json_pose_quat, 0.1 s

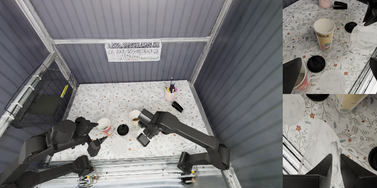R 148 -83 206, 22 23 -95, 73 -68 1, 7. L 110 156 325, 50 -62 -60, -77 -64 1, 84. Camera -129 -42 898, 63 -1 -78, -2 -100 -1
{"right": {"position": [0.148, -0.083, 0.206], "rotation": [0.062, -0.905, -0.394, -0.150], "gripper": 0.007}, "left": {"position": [0.110, 0.156, 0.325], "rotation": [0.195, 0.812, -0.377, 0.401], "gripper": 0.084}}

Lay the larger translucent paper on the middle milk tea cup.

{"right": {"position": [0.170, -0.048, 0.221], "rotation": [0.064, -0.906, -0.392, -0.150], "gripper": 0.000}}
